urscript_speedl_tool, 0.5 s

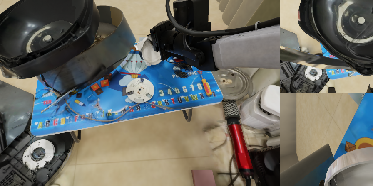R 30 353 395, -50 50 71, 28 87 -41, 5. L -346 139 185, 2 89 46, 100 -1 -3, 92. Camera 453, -1 89 47, 100 2 0

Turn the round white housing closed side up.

speedl(in_tool([-0.010, -0.021, 0.025, 0.65, -0.20, -0.06]), a=5) # right
rq_move(252) # right
speedl(in_tool([0.000, 0.000, 0.000, 0.00, 0.00, 0.00]), a=5) # left
rq_move(0) # left
